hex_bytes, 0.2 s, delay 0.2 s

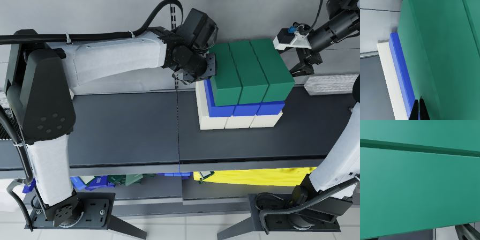R 327 356 484, -48 85 21, -3 -25 97, 91. L 91 384 468, 49 71 50, 87 -43 -25, 0. Camera 571, -1 80 59, 100 1 0

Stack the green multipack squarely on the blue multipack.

80080080080080080000181081C7FC7F2808803FFF
